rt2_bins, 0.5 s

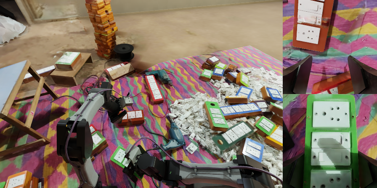R 112 58 90, 44 74 -50, 86 -51 1, 81. L 365 137 129, 15 -50 -85, -96 -29 0, 69. Camera -112 1 816, 70 0 -72, -2 -100 -2

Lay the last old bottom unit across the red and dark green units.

0 128 128 128 128 128 128 63 160 96 119 131 123 97 49
